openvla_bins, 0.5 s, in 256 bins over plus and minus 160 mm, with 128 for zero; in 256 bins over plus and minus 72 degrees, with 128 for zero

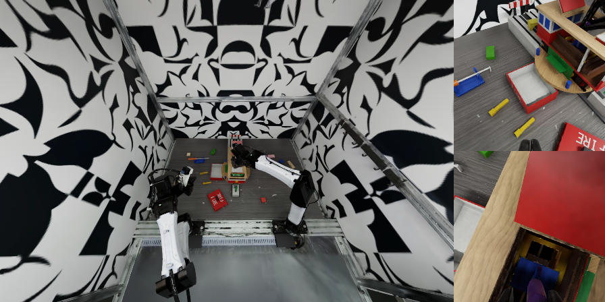R 64 72 861, -21 12 97, 93 -29 24, 25. L -185 156 721, 48 -31 82, 85 42 -33, 0. Camera 904, 1 -62 -78

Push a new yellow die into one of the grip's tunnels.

128 128 129 128 128 128 0 128 128 128 128 128 128 0
